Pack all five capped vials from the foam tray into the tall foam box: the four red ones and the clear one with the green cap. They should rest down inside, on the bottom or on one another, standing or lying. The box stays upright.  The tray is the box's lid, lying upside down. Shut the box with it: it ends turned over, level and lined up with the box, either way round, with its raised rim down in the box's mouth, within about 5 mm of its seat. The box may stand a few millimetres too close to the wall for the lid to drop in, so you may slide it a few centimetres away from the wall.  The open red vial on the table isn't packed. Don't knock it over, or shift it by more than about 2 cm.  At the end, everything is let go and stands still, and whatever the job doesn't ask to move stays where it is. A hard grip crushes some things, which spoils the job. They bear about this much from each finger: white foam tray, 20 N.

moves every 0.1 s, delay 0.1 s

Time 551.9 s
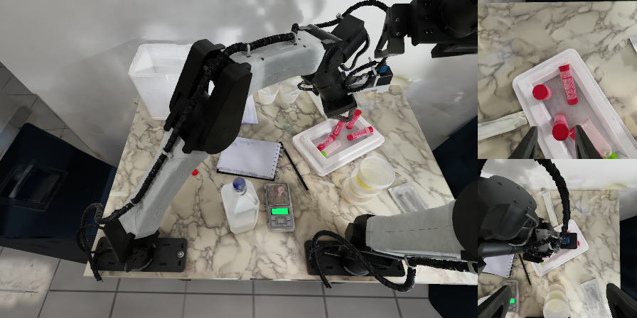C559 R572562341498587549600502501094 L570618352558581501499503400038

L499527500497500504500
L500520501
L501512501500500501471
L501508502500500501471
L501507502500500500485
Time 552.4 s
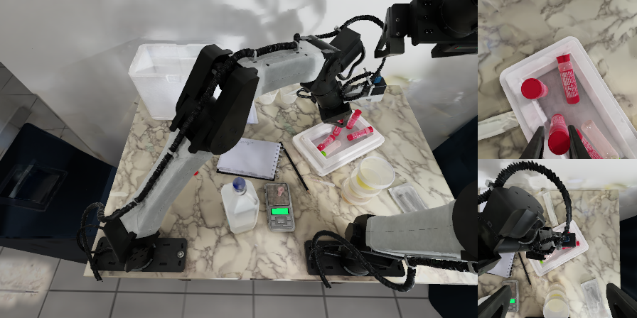C559 R572562341498587549600502501094 L569624352555583499499500400021

L501507502500500500492
L501507502500500500492
L501507502500500500492
L502493502502501498490
L502479503504501496490
L491469505505501496490
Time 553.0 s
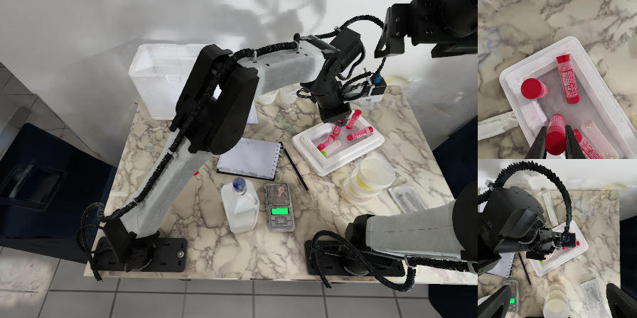C559 R572562341498587549600502501094 L569624352555583499498500400018

L479460508506501496490
L463445510507501496490
L453430513509501495490
L463433513509500494490
L460431512509500494490
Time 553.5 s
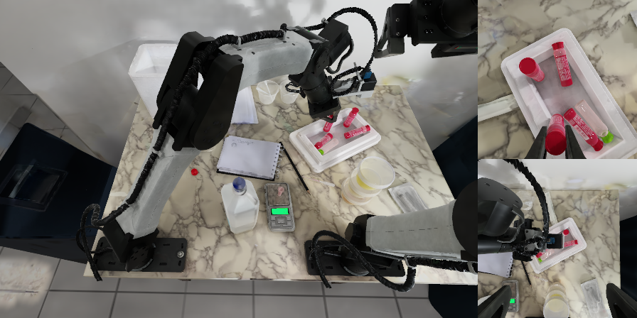C559 R572562341498587549600502501094 L560618353555584500496503400018

L455437508508502496490
L444442506507502498490
L437440507508502499490
L433438510509502498490
L434438508509503498490
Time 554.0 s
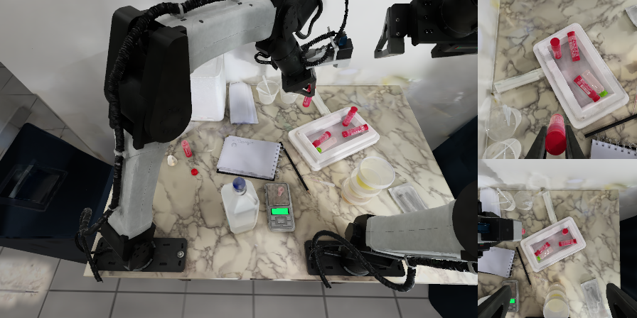C559 R572562341498587549600502501094 L541601359557582507497511401018

L436440506509504498490
L438442504509504499490
L445445503509504499490
L451447501509503498490
L455450498508503498490
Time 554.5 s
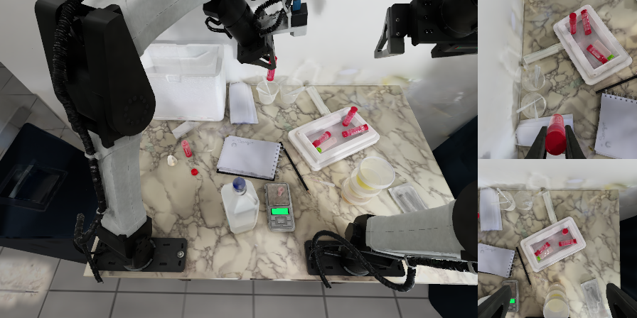C559 R572562341498587549600502501094 L518588367556582514497519402018

L468458494506503498490
L468463498505503498490
L465468501505502498490
L458472506504501498490
L466480504503501499490
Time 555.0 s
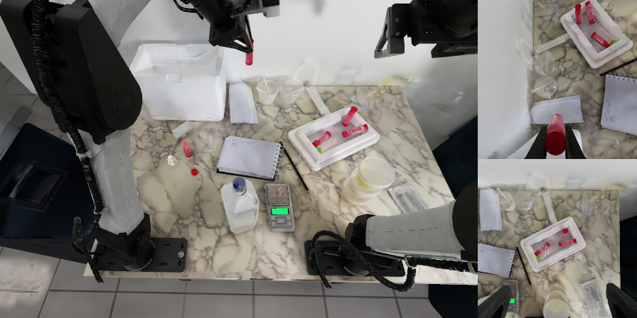C559 R572562341498587549600502501094 L504580371556581517495524403018

L468484504
L468491505501502499490
L463493509
L468494506500500499490
L468495506
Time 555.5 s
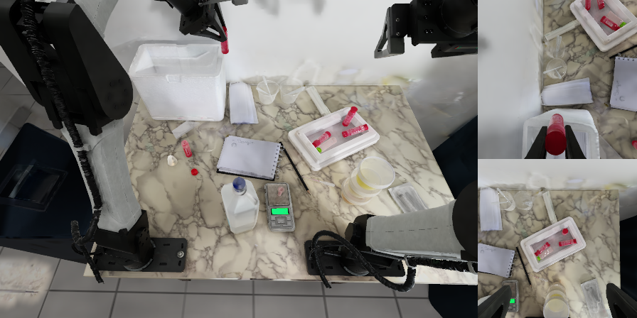C559 R572562341498587549600502501094 L490577377556580521497528404018

L469498503500501498490
L467500506
L471499505501501498490
L475500505
L483500502
